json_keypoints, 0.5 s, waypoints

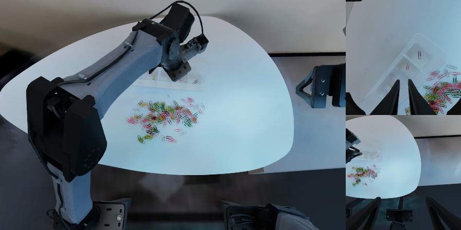R 275 -286 292, 44 3 -90, 2 -100 -3, 92. L 455 0 90, 34 -19 -92, -80 -57 -17, 19. Camera 94 3 612, 35 2 -94, 3 -100 -1
{"right": {"points": [222.5, -289.6, 399.6, 274.1, -229.6, 293.4, 276.1, -341.6, 290.3]}, "left": {"points": [414.0, 23.8, 200.3, 438.8, -10.8, 86.4, 470.3, 11.6, 93.2]}}

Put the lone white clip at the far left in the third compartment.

{"right": {"points": [222.5, -289.5, 399.7, 274.0, -229.5, 293.5, 276.1, -341.5, 290.3]}, "left": {"points": [353.8, 130.9, 221.5, 365.0, 118.5, 101.0, 403.1, 123.9, 110.5]}}
